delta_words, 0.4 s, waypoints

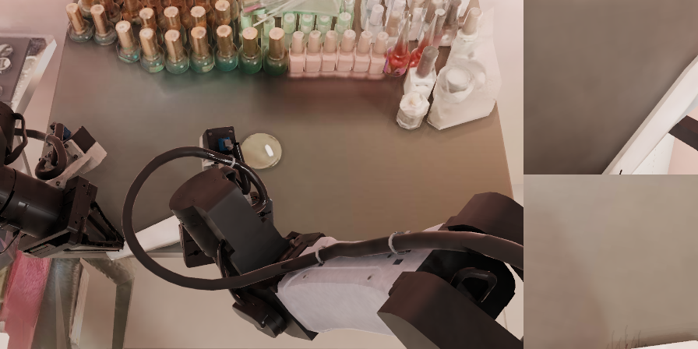R -50 679 321, -29 66 69, 95 15 26, 7. L -163 688 278, 67 74 -6, 74 -68 -1, 2. Camera 703, 2 88 47, 100 -2 0

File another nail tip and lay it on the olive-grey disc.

R left 45 down 5 near 22 tipnear 2 ccw 1 tipleft 1 close 7 L left 4 down 9 near 5 tipnear 1 cw 1 tipleft 2 open 1
